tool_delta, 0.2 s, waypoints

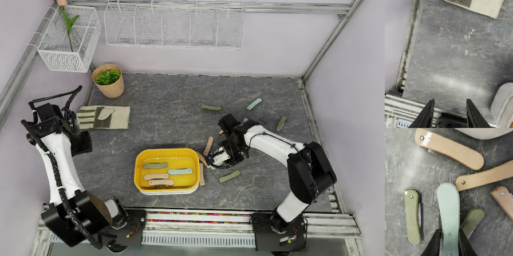R 153 880 328, -20 98 -9, -43 0 90, 23. L -377 744 319, -7 97 23, 96 0 29, 40. Camera 936, 2 88 48, 100 -2 0

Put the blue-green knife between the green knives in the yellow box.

R512494408501497503482 L500500500500500500499
